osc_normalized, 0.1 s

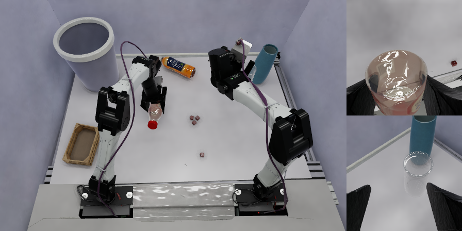R 461 -224 258, 78 -58 -24, -61 -79 -5, 85. L 357 112 76, -14 -21 -97, -6 -97 22, 60. Camera -171 49 956, 50 -1 -87, -2 -100 0

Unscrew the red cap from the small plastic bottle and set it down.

[-0.105, 0.135, 0.007, 0.124, 0.099, 0.075, -1.00, -0.024, -0.023, 0.017, -0.018, 0.097, 0.083, -0.31]
